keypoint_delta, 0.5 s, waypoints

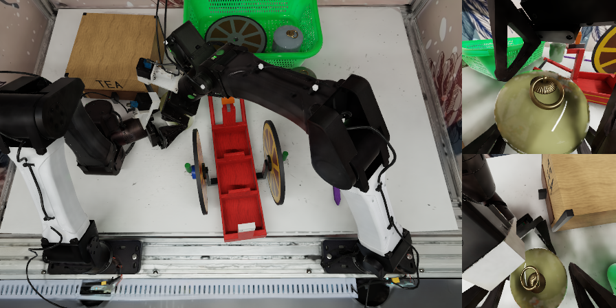R -146 608 358, -59 80 12, 21 1 98, 85. L -146 665 352, 87 17 47, 48 -1 -88, 79. Camera 700, 0 94 34, 100 0 0

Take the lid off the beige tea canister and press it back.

R500489500504500515496500483 L500501499494504511496508496
